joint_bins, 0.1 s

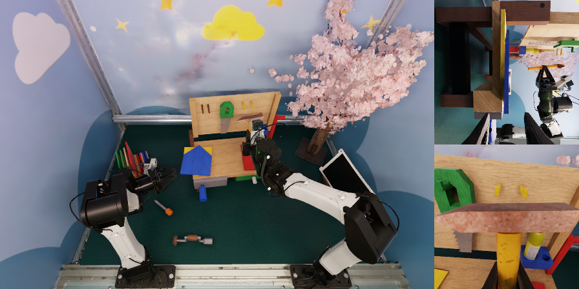R joints 39 91 61 24 30 0, 431 -71 296, 99 13 -10, 13 -99 7, 20. L joints 17 108 29 68 79 -79, 344 238 136, 46 -88 -3, 1 -3 100, 40. Camera -124 68 897, 63 -1 -77, -1 -100 1

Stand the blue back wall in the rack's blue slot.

128 128 127 128 128 128 0 128 128 128 128 128 128 106
